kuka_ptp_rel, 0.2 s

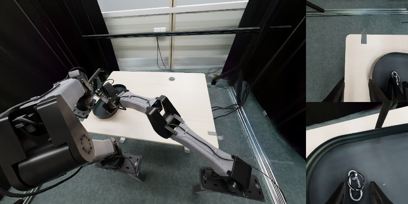R joints 64 164 149 -27 -7 -5, 291 413 25, 22 71 -67, 95 -30 -1, 40. L joints 35 68 48 -48 -26 -50, 162 443 128, 1 56 -83, 100 0 1, 41. Camera -87 -1 556, 63 19 -75, 18 -98 -9

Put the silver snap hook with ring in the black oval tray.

R: PTP_REL {A1 -0.02, A2 -0.18, A3 -0.30, A4 0.22, A5 -0.07, A6 -0.21}
R: GRIP(40.6)
L: GRIP(42.0)
